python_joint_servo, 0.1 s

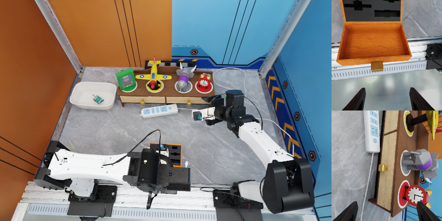R joints 10 76 47 -9 -23 -88, 357 -169 171, 63 52 -57, 63 9 77, 79. L joints -93 92 93 -83 -8 -88, 12 -3 213, 14 -13 -98, -6 -99 13, 62. Camera -134 -26 905, 54 4 -84, 4 -100 -2
right.servo_j([0.177, 1.321, 0.816, -0.164, -0.400, -1.543])
right.gripper.move(0.079)
left.servo_j([-1.620, 1.600, 1.621, -1.445, -0.146, -1.544])
left.gripper.move(0.062)

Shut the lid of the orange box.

right.servo_j([0.106, 1.219, 0.864, -0.390, -0.354, -1.545])
right.gripper.move(0.080)
left.servo_j([-1.654, 1.662, 1.602, -1.495, -0.169, -1.610])
